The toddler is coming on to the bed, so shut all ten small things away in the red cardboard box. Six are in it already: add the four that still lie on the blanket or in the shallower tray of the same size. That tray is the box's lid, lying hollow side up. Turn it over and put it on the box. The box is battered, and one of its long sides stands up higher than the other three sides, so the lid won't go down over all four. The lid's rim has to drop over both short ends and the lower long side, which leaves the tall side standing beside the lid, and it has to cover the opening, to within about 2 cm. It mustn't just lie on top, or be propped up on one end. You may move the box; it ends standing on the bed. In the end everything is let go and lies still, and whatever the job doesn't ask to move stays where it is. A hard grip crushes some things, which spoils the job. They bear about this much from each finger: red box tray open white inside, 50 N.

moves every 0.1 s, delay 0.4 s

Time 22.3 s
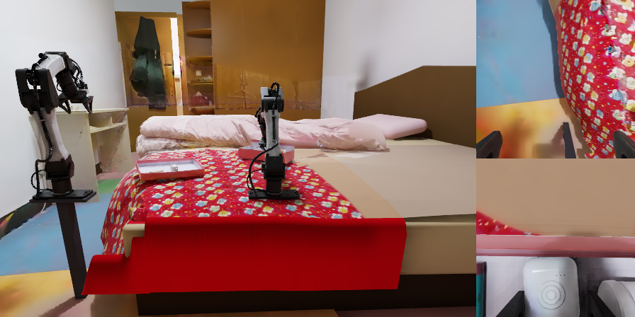C515 R551593616524587542587499451053 L319530556499589546600500502094

R435455450501478501500
R425477446500473501500
R424492446499470501500
R425494451500469502500
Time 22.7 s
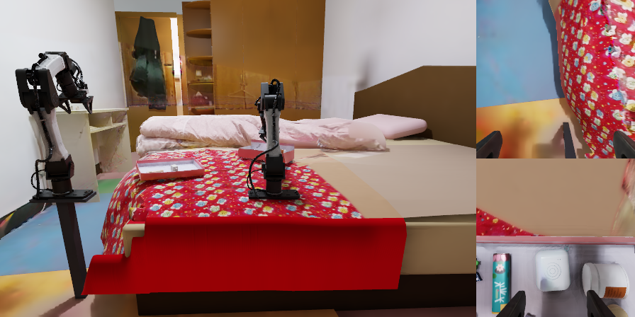C515 R548577614524586545588501452053 L319530556499589546600500502094

R425489457503468503500
R424483460506468504500
R423483460507468504500
R423484459506468504500
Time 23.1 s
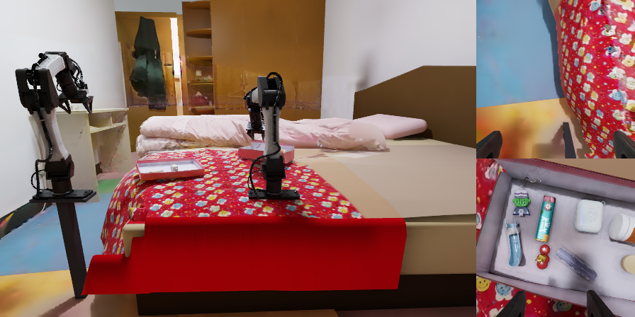C515 R526572598513587548596501473053 L319530556499589546600500502094

R424486458506468505500
R426487457505468505500
R426487456505469505500
R426485456505469505500
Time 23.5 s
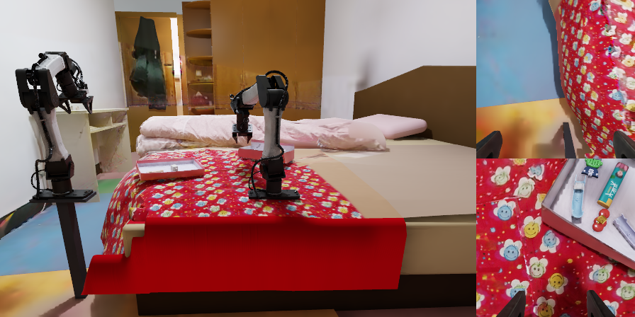C515 R503572585497587550600502503053 L319530556499589546600500502094

R426485455505469506504
R427487455505469506500
R427489456504469505500
R426492456504469504500
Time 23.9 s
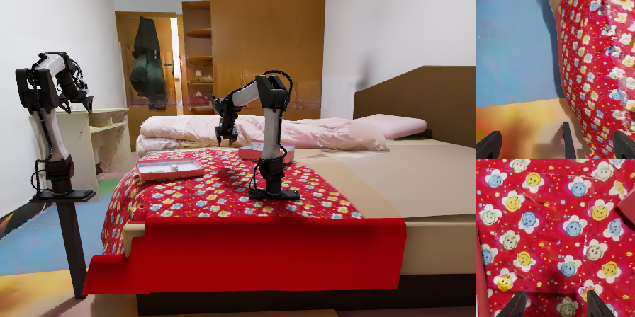C515 R479572572481586548595503533053 L319530556499589546600500502094

R432491462503472504500
R438485468503475506500
R452480477503480507500
R462480482503484507500
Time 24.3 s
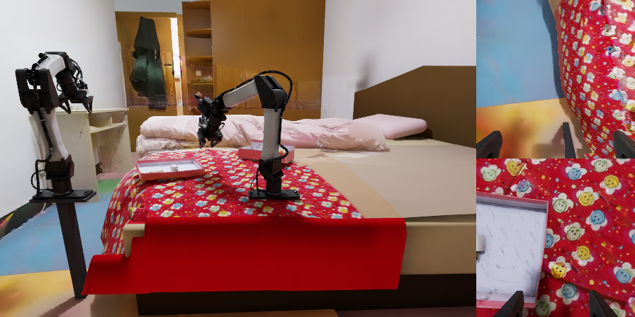C515 R458573558466584543581503558056 L319530556499589546600500502094

R474482487503488506500
R481483490502491505500
R484484493502492505500
R485484493501493504500
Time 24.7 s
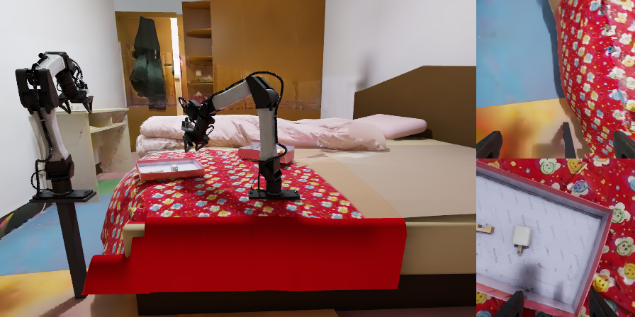C515 R442574549458583536568503573056 L319530556499589546600500502094

R485484493501493504500
R486484493501493504500
R490487493501494504500
R495493494500496502500
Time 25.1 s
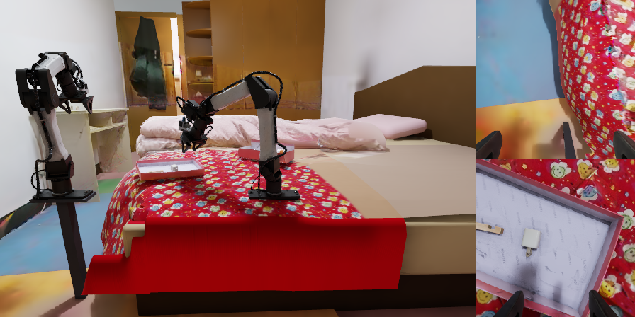C515 R440574548456583535566503575056 L319530556499589546600500502094

R498495497
R499495499
R499495500
R500496500
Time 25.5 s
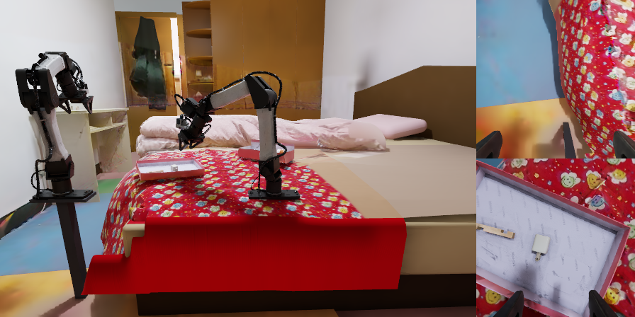C515 R437571546452581534563504578056 L319530556499589546600500502094

R500496500
R501497500
R501497500
R501497500
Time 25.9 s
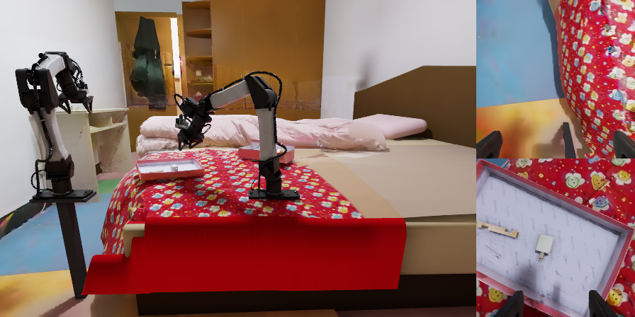C515 R436571546451581532561505579056 L319530556499589546600500502094

R501497501
R501497501
R501497500
R501498500
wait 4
R496508500500503500500
R492515500500506499500
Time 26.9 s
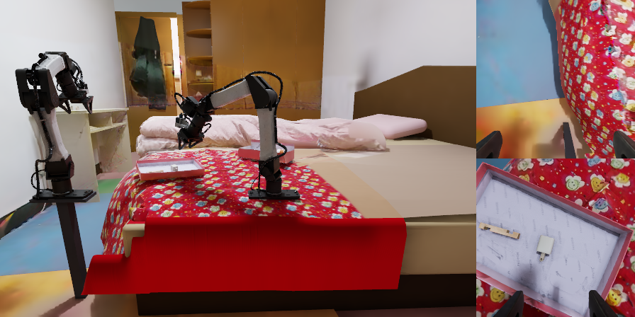C515 R436570546451581533561505579056 L319530556499589546600500502094

R483528500499512499495
R477542503499517498495
R475553507498520497492
R477553510499521497495
R481543516500517499500
R482535520501513501500
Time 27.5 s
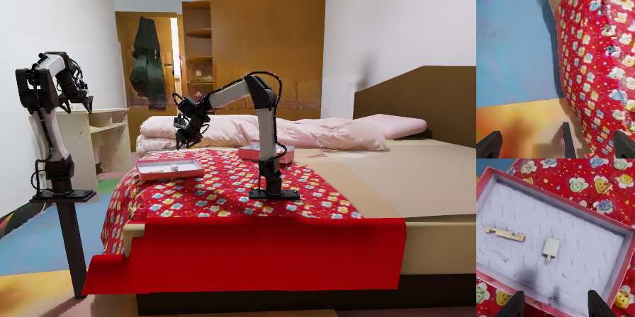C515 R433571544451580534563506577053 L319530556499589546600500502094

R486529521502509501500
R489527520502507500500
R493525517502505499500
R495524516501505499500
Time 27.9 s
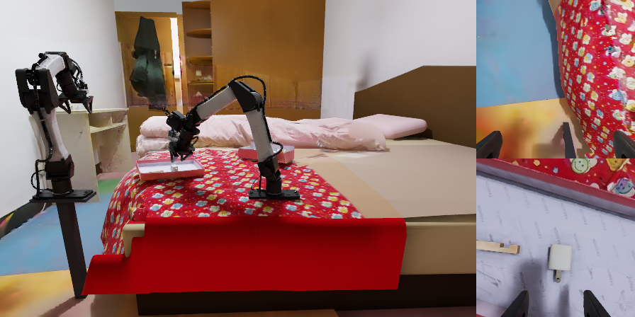C515 R426585544458583538573506568047 L319530556499589546600500502094

R499521514501504498500
R501518513501504498500
R503517512501504498494
R503517512501504497494
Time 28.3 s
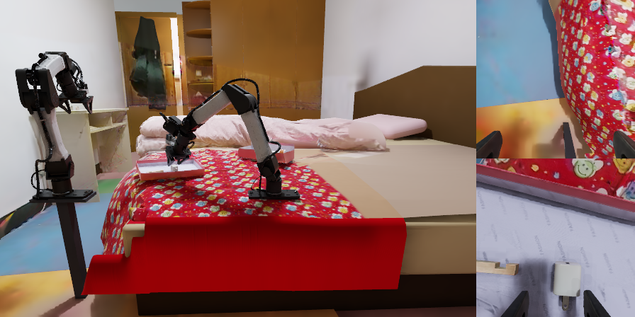C515 R422590546458582539575507566047 L319530556499589546600500502094

R504518511500504497488
R505518511500504496488
R505516509500504496488
R506516504499503496488
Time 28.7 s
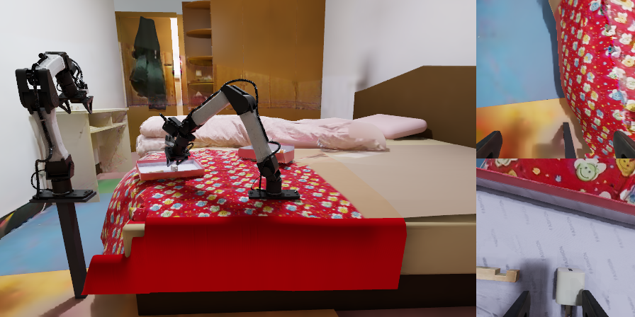C515 R421590547457581540575508566043 L319530556499589546600500502094

R507516500498501496488
R506516497497500496488
R505516495497500496490
R506516494497499496492
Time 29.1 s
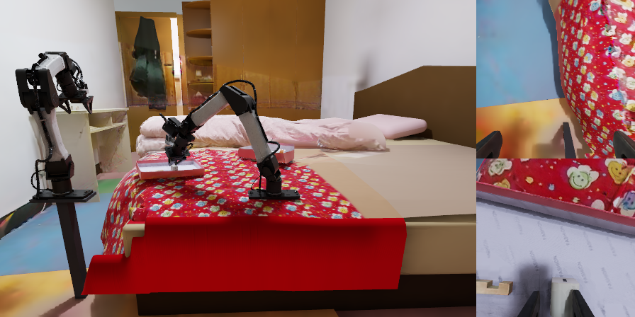C515 R420591550457580543577507564026 L319530556499589546600500502094

R508516494496499495494
R509516494496499495495
R510516494497499494500
R511516494497500494500
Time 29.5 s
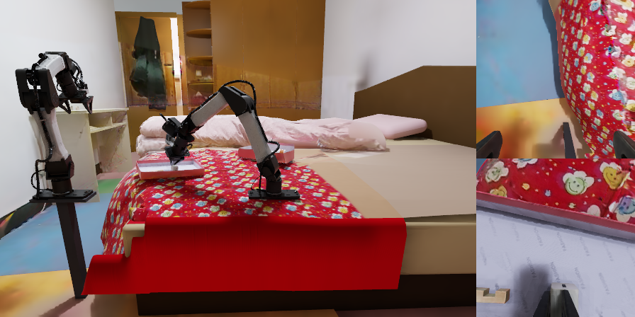C515 R420590552457579545578507563009 L319530556499589546600500502094

R511516494497500494500
R511516494497500494540
R511516494497499493540
R512516494497499493531
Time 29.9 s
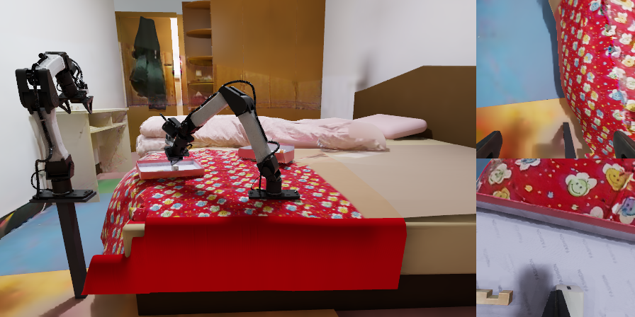C515 R419590552456578544577508563000 L319530556499589546600500502094

R512515494497499493508
R512515494497499493500
R512515494497499493500
R512515494497499493500
R512515494497499493500
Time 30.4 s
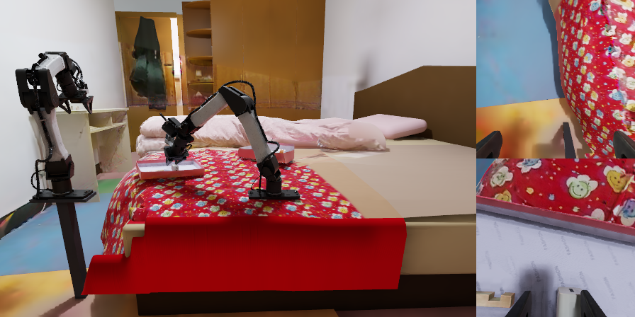C515 R418590552455578544577509563042 L319530556499589546600500502094

R516507490497499493500
R521498485497499493500
R528483477497499493500
R535469469497499493500
R533460469498499496500
R519447473
R505445485503500508500
R499453494504500509500
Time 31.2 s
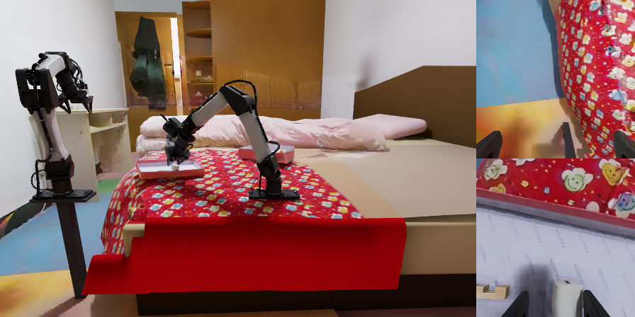C515 R423591550460581543578506562046 L319530556499589546600500502094

R496463498504500508500
R493465500505500508500
R491464500505500509500
R490463501505500510500
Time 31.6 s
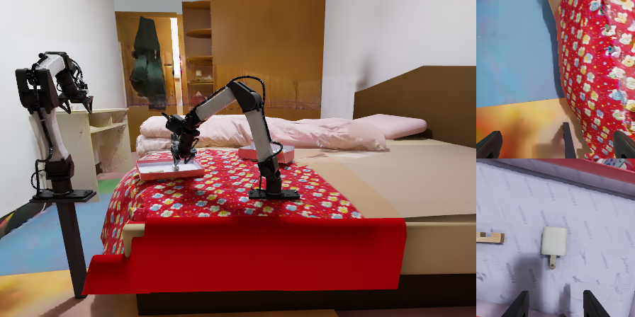C515 R432588542467586539578502563046 L319530556499589546600500502094

R490463501505500510500
R491467503505500509500
R492476503504500507500
R494489503502500504500
